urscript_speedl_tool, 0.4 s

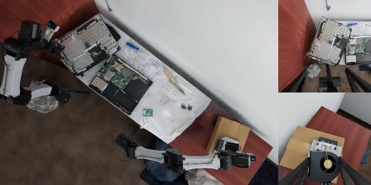R 567 1120 -309, 60 80 -6, -8 -1 -100, 73. L -431 963 300, 26 90 35, 81 0 -59, 94. Camera 1265, 0 100 4, 100 0 0

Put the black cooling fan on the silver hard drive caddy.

speedl(in_tool([-0.001, 0.001, 0.004, 0.00, 0.00, 0.00]), a=5) # right
rq_move(112) # right
speedl(in_tool([0.000, 0.000, 0.000, 0.00, 0.00, 0.00]), a=5) # left
rq_move(0) # left
